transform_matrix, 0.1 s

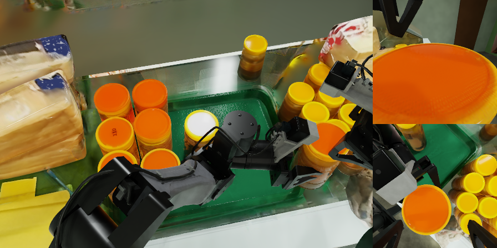R 243 -343 226, 29 30 -91, 69 -72 -2, 92. L 244 -324 138, -20 -98 -7, -98 20 2, 61. Camera 1 -24 728, 52 -10 -85, -18 -98 0
right matrix: 0.658 0.694 0.292 0.243 0.626 -0.720 0.301 -0.343 0.420 -0.015 -0.908 0.226; gripper: 0.092
left matrix: 0.006 -0.979 -0.202 0.244 -0.070 0.201 -0.977 -0.324 0.998 0.020 -0.068 0.138; gripper: 0.061

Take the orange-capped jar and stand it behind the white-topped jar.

right matrix: 0.649 0.698 0.302 0.237 0.629 -0.716 0.302 -0.328 0.427 -0.006 -0.904 0.226
left matrix: 0.017 -0.979 -0.202 0.244 -0.084 0.199 -0.976 -0.325 0.996 0.034 -0.079 0.129; gripper: 0.044
